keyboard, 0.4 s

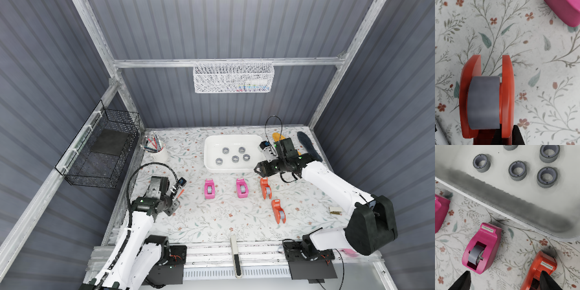R 194 721 446, -44 81 39, 85 24 47, 60. L -212 778 317, 11 89 45, 76 21 -61, 9. Camera 886, -1 77 63, 100 1 0

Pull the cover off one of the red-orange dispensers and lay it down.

R> a38 r5 s16 k8 q7 l1 x1 L> d4 r14 w7 i6 e10 j2 x9
